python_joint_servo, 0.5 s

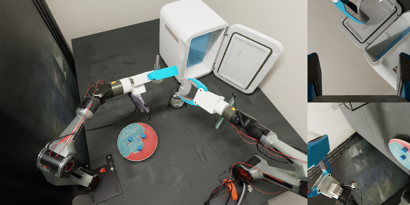R joints 11 59 -32 -45 -7 -54, 342 -118 269, 74 63 -22, -52 34 -78, 75. L joints 46 82 -78 -78 40 -10, 358 -25 376, 43 -89 -13, 58 38 -72, 128. Camera -173 50 962, 54 -1 -84, -4 -100 -2
right.servo_j([0.196, 1.031, -0.555, -0.789, -0.129, -0.935])
right.gripper.move(0.075)
left.servo_j([0.802, 1.429, -1.366, -1.363, 0.694, -0.167])
left.gripper.move(0.128)

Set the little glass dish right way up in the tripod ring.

right.servo_j([0.038, 1.196, -0.624, -0.782, -0.521, -0.385])
right.gripper.move(0.068)
